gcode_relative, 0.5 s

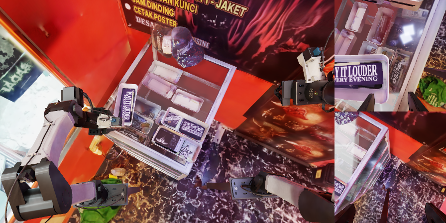R 277 -351 300, 48 3 -88, 5 -100 0, 92. L 264 250 89, 10 -53 -84, -98 10 -18, 43. Camera 26 38 847, 35 -1 -94, -5 -100 -1

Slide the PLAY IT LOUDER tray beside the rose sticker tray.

T1 G91 G1 X-0.6 Y-0.3 Z0.3 A0.3 B-0.1 C0.0 S92.2
T2 G91 G1 X-0.5 Y-0.1 Z0.0 A0.1 B-0.1 C-0.2 S42.1
